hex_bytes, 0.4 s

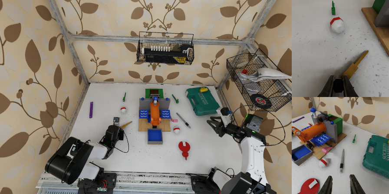R 364 664 389, -57 41 71, 78 0 62, 30. L -168 845 434, 9 54 83, 99 1 -12, 18. Camera 879, 1 77 64, 100 -1 0

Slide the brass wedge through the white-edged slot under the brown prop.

800800800800800800B048F28596D36DF84782BFFF
